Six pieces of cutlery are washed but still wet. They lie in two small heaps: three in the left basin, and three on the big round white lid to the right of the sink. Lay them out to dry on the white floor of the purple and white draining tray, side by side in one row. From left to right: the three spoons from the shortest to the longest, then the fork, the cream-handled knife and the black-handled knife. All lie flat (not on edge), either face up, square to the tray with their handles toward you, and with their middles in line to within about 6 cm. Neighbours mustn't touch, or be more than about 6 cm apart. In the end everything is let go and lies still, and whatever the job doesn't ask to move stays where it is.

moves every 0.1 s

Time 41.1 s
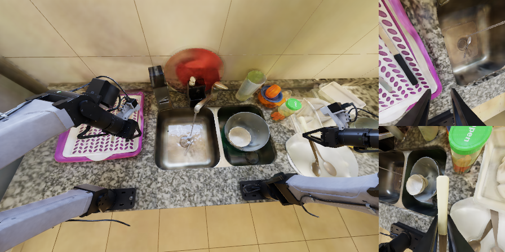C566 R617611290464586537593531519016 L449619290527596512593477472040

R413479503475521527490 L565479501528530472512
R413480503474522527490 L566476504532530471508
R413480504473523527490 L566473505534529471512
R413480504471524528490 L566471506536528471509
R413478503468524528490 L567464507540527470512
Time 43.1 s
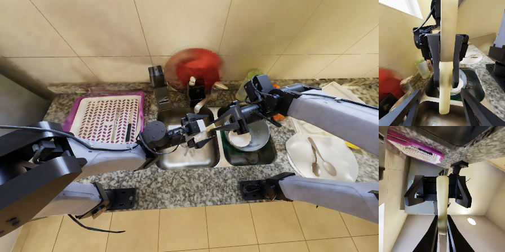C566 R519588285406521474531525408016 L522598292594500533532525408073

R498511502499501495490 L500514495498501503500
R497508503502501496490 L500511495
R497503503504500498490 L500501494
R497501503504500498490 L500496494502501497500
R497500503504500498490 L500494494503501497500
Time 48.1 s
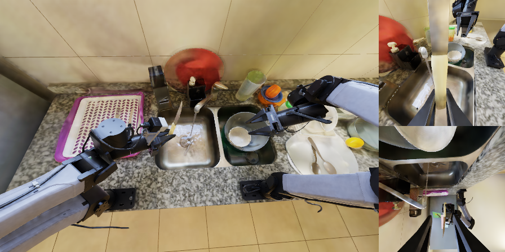C566 R562605292424565496499494400041 L485606287582540542547498412017

R584513475476525469500 L445524483456488519490
R584511473476526471500 L447515482458486516490
R583508472477528473495 L447510482461484515490
R583505471478528475495 L449508482464483515490
R582504470480529477495 L449507486466481515490
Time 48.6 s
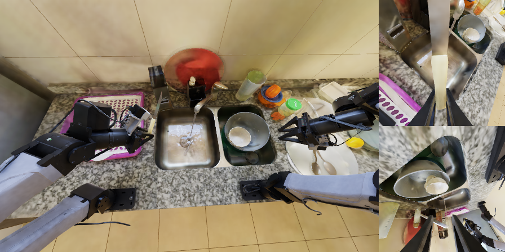C566 R592610289449586505460482410037 L465612287561571536569475432017

R582504471481529478500 L447506489467479516490
R583505472482530480500 L446503493470477517490
R586505475484530480500 L446500495472476518490
R588504475486530480500 L446499497474474518490
R588504475487531480500 L445499499475472519490
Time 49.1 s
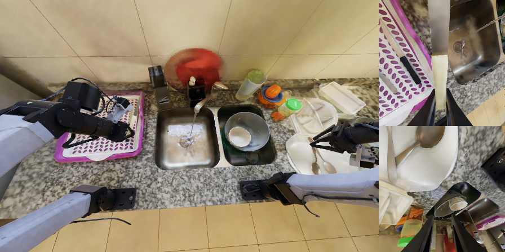C566 R627611281477597507421485441035 L442615290530593519593477470017

R587506474488531481500 L445500501477470520490
R587507473489531482500 L446500503478469520490
R573518476491525485500 L454507502482473518490
R559528480493520488500 L461514501485477515490
R535532485494512492500 L476517496490485510490
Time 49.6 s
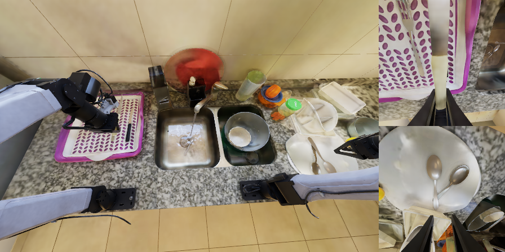C566 R654617276496600505405498470035 L425621294504600502600496504017

R521533489495507495500 L486516496495490506490
R510524490495504497500 L494507497499494503490
R507516490495503499500 L497504497499495501490
R506510490496503499500 L498500496499496500490
R504508490496502500500 L499500496499496499490
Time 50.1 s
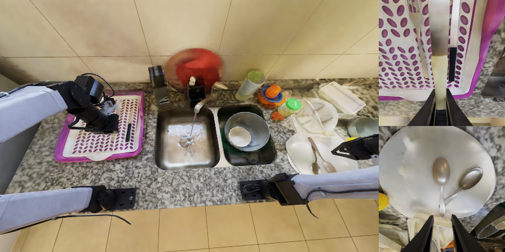C566 R658622276500600505404501474035 L423624294500600501600500508017

R502508489495502500500 L500500495498497499490
R501508488495502501500 L500500495498497499490
R500508488495502501500 L500499494498497499490
R500508488495502501500 L500500494498497499490
R500508488495501502500 L500499494498497499490
R500507488495501501500 L500500494498497499490
R500507488495501501500 L500499494498497499490
R500507488495501501500 L500499494498497499490
R500507488495501502500 L500499494498497499490
R500517488494500502486 L499503494498497499490
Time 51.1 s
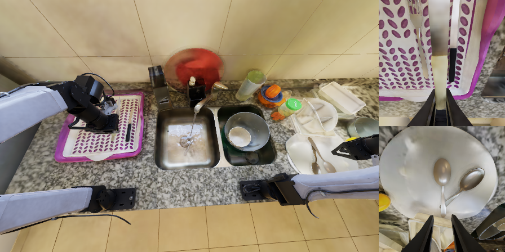C566 R658622275501600504403502474032 L423624294500600501600500508017

R500527490494498502486 L499506494498497499490
R499534491494496502493 L499509495498497498490
R501534493495496501500 L499511496498498498490
R503529495496496500500 L499516498498498497490
R505526495497497499500 L500520498498499497490
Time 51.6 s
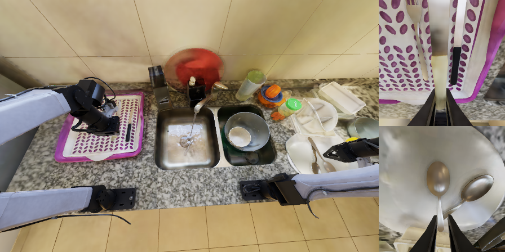C566 R657633274498600501404498473022 L422628293500600499600500510017

R504522495497497499500 L501521499499499497490
R503520494497498499500 L502520499
R502517494497498500500 L502516501
R502515494497498500500 L502514501
R501516494497498500500 L502511501
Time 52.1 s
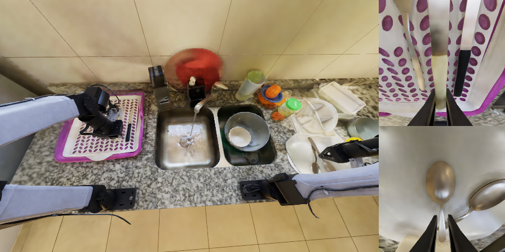C566 R658638274499600501404500473022 L421635293500600499600500510017

R500517494497498500500 L502509500
R500514494497498501500 L502505500
R500510494497498501500 L502503499
R500509494497498501500 L502501498
R500509494497498501500 L502501497
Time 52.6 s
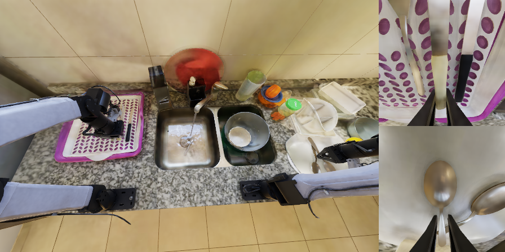C566 R658640274500600501404500473022 L421637294500600500599500510017

R500509494497498501500 L503501496498500498490
R500509494497498501500 L503501496498500498490
R500509494497498501500 L503501496498500498490
R500509495497498501500 L503501496498500498490
R500509495497498501500 L503501496498500498490
R500509495497498501500 L503500496498500498490
R500509495497498501500 L503500496
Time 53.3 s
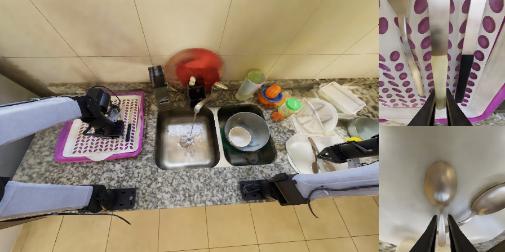C566 R658640274500600501404500472022 L421637294500600500599500510017

R500509495497498501500 L502500497
R500509495497498501500 L502500496
R500510495497499501500 L503500497
R500512495497499501500 L503499497
R500512494497499501500 L502499497
R499512494497499501500 L502499497
R499512494496499501478 L502499497499500498514
R499512494496499501478 L503499497499500498513
R502511496497499500491 L503499497499500498511
R502512495497499500491 L502499497
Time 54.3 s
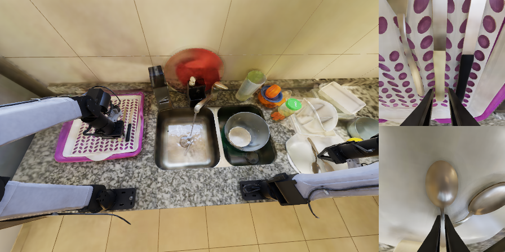C566 R657640274498600500404498472009 L421637294500600500599500510029

R502512495497499500491 L502499497
R502511495497499500491 L502499497
R503504490497499500491 L502499497
R505497485497499500491 L502499497
R505492481497499500491 L502499497
R507486477 L501499497
